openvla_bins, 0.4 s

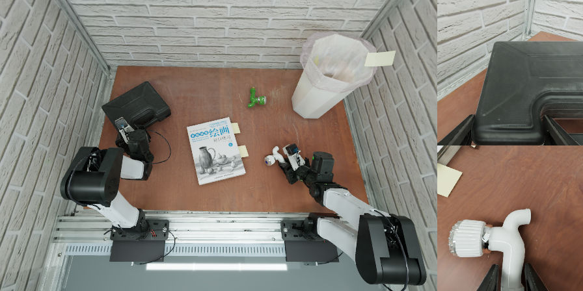R 267 71 865, -40 -30 86, 84 -49 22, 26. L -366 -57 863, -58 -56 59, 79 -55 26, 73. Camera 844, 2 -38 -92

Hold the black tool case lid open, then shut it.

128 122 115 128 128 128 0 128 128 128 128 128 128 201
